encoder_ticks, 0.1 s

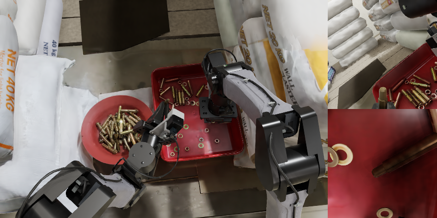R joints 9 122 90 -58 0 13, 394 -193 122, -1 2 -100, -7 -100 -2, 31. L joints -45 119 44 75 -24 30, 401 -43 232, 93 -37 0, -32 -80 -51, 9. Camera 52 -21 934, 44 -3 -90, -10 -99 -2
2151,3434,3073,1393,2046,2195,31,1538,3403,2551,2898,1779,2387,9

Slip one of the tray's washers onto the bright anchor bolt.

2151,3420,3076,1392,2056,2196,32,1538,3401,2553,2893,1781,2384,0
